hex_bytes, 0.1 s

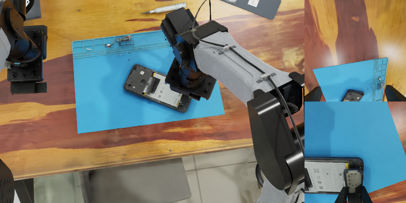R 70 796 323, -2 100 4, 92 4 -39, 20. L -255 702 338, -1 99 15, -5 -15 99, 91. Camera 838, -2 94 35, 100 2 0

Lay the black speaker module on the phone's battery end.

7EC7FB8387DC7E980DE8F800800800800800800008
